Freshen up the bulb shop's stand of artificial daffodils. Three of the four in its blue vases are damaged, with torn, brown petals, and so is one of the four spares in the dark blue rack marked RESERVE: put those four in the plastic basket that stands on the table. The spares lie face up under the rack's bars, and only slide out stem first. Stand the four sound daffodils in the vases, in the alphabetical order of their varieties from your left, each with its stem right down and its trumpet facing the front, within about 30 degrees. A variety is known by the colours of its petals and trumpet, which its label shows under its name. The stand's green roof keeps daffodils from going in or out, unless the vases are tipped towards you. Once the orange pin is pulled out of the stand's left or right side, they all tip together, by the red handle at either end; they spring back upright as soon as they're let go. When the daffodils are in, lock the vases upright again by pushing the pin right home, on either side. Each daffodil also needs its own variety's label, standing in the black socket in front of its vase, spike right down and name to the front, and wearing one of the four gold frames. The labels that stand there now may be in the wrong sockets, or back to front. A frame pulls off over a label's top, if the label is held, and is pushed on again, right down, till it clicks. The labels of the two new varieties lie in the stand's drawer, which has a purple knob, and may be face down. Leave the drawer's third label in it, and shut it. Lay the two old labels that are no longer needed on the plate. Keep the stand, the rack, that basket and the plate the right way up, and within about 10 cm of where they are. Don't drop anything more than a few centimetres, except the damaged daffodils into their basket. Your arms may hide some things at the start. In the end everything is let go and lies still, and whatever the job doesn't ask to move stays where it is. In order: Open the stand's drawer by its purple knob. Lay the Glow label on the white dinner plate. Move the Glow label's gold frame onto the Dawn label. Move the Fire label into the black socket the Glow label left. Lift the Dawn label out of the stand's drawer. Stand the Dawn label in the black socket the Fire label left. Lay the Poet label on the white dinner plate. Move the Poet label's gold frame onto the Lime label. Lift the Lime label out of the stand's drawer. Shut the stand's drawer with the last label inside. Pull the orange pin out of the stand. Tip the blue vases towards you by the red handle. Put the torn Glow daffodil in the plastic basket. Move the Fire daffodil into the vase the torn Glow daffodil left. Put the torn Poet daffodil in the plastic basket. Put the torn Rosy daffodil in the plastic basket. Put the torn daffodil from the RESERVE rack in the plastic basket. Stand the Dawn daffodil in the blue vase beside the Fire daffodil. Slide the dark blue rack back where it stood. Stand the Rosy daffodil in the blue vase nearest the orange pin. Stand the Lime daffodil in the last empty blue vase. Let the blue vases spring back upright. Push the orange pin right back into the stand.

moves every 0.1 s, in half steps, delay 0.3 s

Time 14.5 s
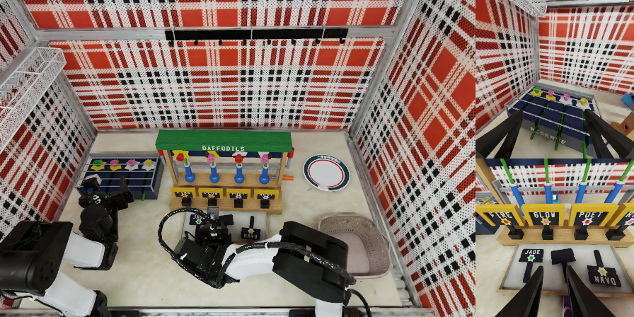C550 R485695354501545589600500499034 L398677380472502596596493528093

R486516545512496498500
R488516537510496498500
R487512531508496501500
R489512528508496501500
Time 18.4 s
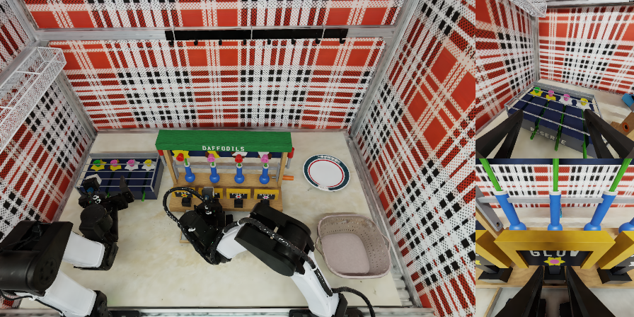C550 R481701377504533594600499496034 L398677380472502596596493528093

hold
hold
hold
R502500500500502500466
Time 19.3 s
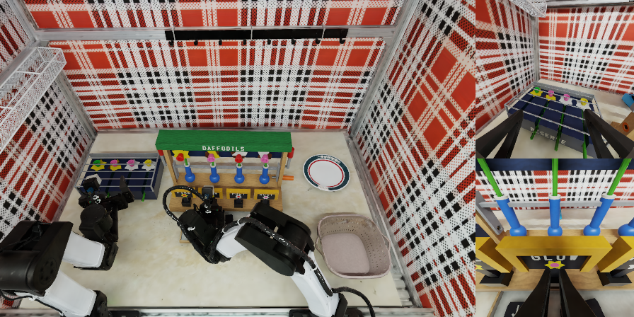C550 R481700378505532595600500495013 L398677380472502596596493528093

hold
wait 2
R500498502
R501494504500500502490
R501484504
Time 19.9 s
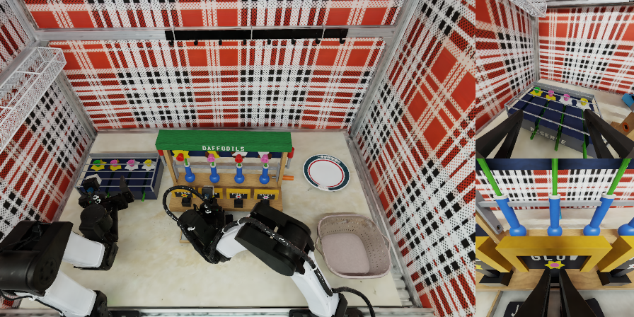C550 R481700378505532595600500495013 L398677380472502596596493528093

R501474506503500506490
R501466506503500508490
R503456506506500509490
R501444506506500509490
R501434506506500509490
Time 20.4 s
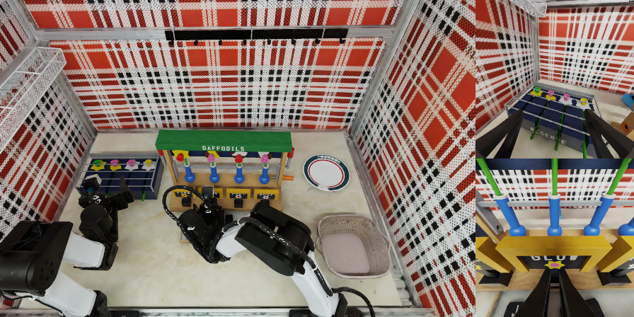C550 R481700378505533594600500495013 L398677380472502596596493528093

R501440506506500509490
R501452506505500507490
R501466506505500507490
R499472504505500505490
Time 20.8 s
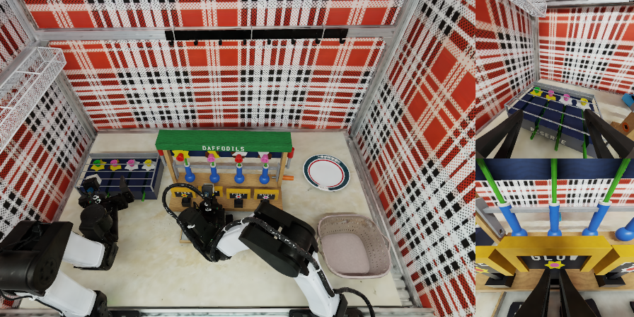C550 R481696378505532595600501495013 L398677380472502596596493528093

R497472505505500505490
R496472503505500505490
R496472503505500505490
R496476503503500506490
R498484502
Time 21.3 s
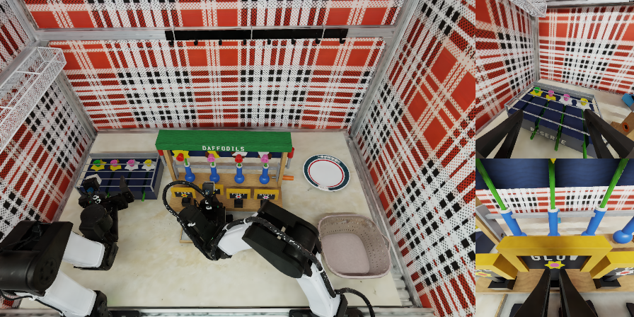C550 R481694378505532595600501494013 L398677380472502596596493528093

R498494502
hold
hold
hold
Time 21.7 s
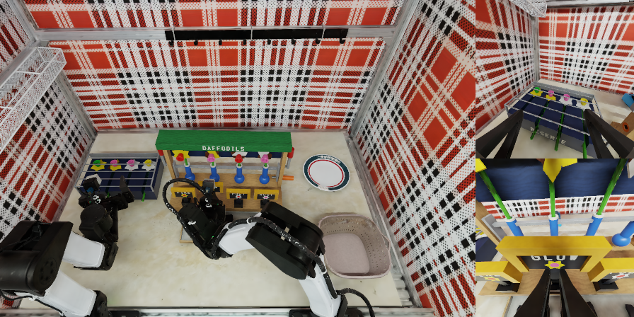C550 R481691378504531595600504494013 L398677380472502596596493528093

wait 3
R497482460
R492460420
R498456421498486486490 L538500506497520519500
R505466438495474472490 L573498510494540538500
R522498474495460450490 L599498511495556554500
R518518497495448436490 L619498510497566563500
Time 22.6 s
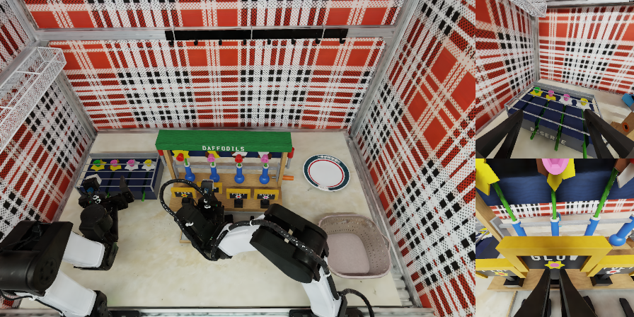C550 R478683370499530595600505500013 L399677380474502597597497526093

R508518499502438431490 L626496502501570567500
R493500497509430434490 L630494498508574570500
R484482491520426438490 L630490490514574569500
R480472487528424440490 L629490484520574568500
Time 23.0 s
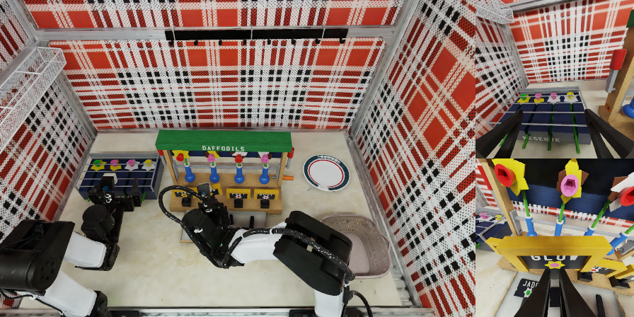C550 R483684369490534594596480517013 L412677382499502600598520501093

R480468481537426443490 L630486475526574567500
R482466477543426444490 L625488470530574566500
R485460470549430445490 L621490461535574563500
R486454466556432448490 L616490455539574560500
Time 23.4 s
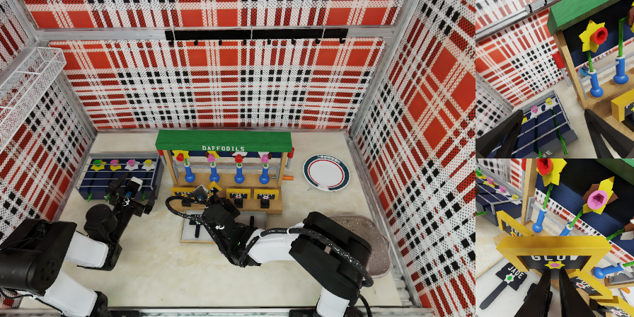C550 R484681369470533590576451543013 L429675380532501595582550471093

R489450461562436451490 L612488446544574555500
R490450457567438452490 L605490441548574553500
R494450452571442453490 L598488434551574548500
R495448448575444454490 L592488431554574543500
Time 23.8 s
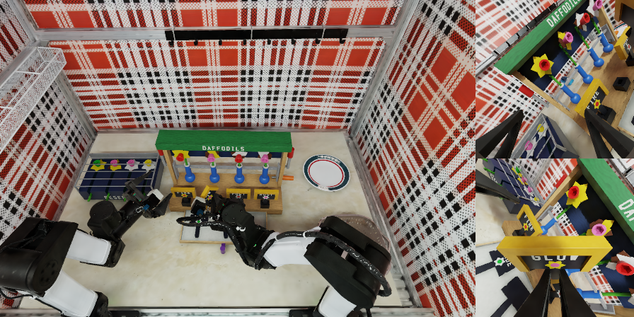C550 R485677366451525584543423548013 L445673376562500578551576459093

R498448443580448458490 L585484428557574539500
R502450441582450459490 L578482425561574534500
R498462452562464471490 L572474426559572526500
R492472465540474485490 L569468427556572521500
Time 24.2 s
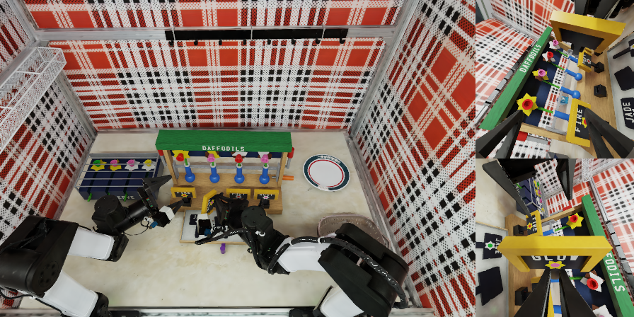C550 R487671361436513576513405527013 L458670368585500552519593470093

R488484476523484494490 L555476430539556514500
R493496481512488498490 L543488430524542508500
R495500485506492499490 L534498427509530505500
R498504486502494500490 L532502425503526504500
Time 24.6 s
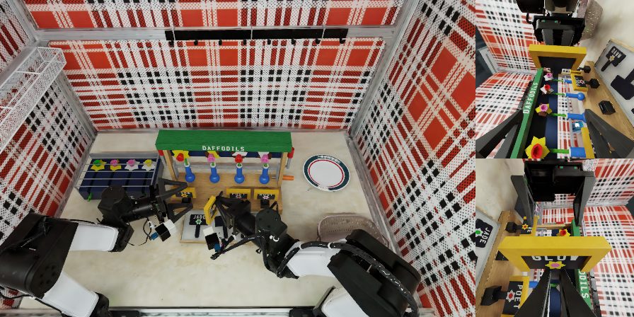C550 R487666357427504568499400504013 L469665359598499522502600495093

R498506490 L521506446498518502500
R499502492 L511506468496512503500
R499500496 L504506485496506503500
L502506487494504503500
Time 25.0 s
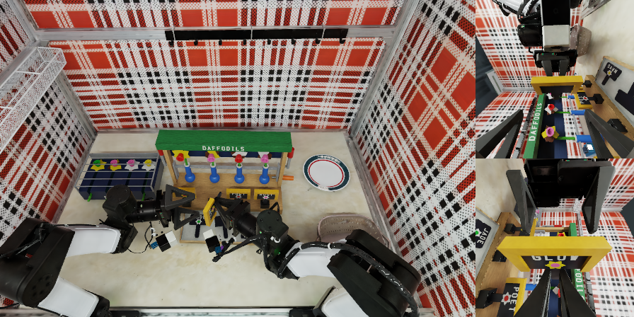C550 R487666355425503566498400502013 L474664349600500508500600501093

L502506489494504501500
L502504489496504501500
L502504489
L503502491
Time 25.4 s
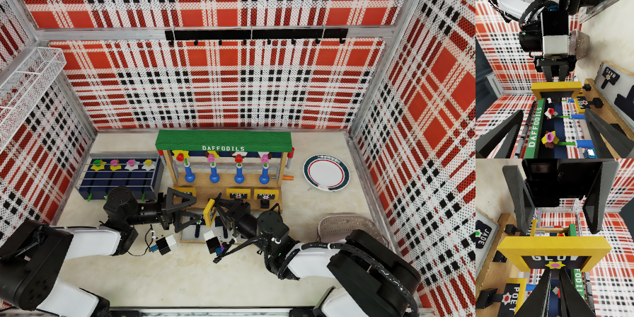C550 R487666355425502566499400501013 L474664349600500508500600501093

L501502496
hold
hold
hold
